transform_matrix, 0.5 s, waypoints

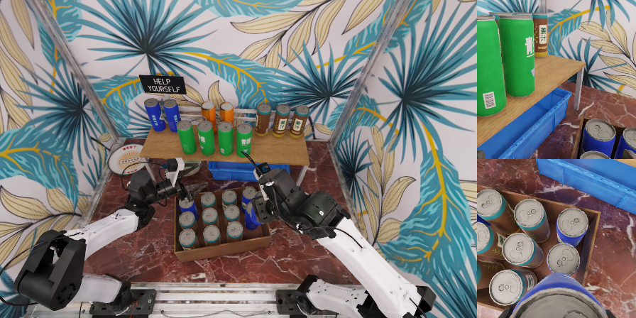R 220 -144 300, 56 25 -79, 41 -91 -1, 56. L 342 63 259, 47 -88 1, -88 -47 4, 86. Camera -98 -59 896, 63 -2 -78, 0 -100 2
right matrix: 0.721 0.406 0.562 0.220 0.317 -0.914 0.254 -0.144 0.617 -0.005 -0.787 0.300; gripper: 0.056
left matrix: 0.031 -0.883 0.469 0.342 0.026 -0.468 -0.883 0.063 0.999 0.039 0.008 0.259; gripper: 0.086

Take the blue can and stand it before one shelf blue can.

right matrix: 0.411 0.864 0.291 0.319 0.702 -0.504 0.504 -0.076 0.581 -0.003 -0.814 0.320; gripper: 0.044
left matrix: 0.019 -0.941 0.339 0.316 -0.009 -0.339 -0.941 0.030 1.000 0.015 -0.015 0.276
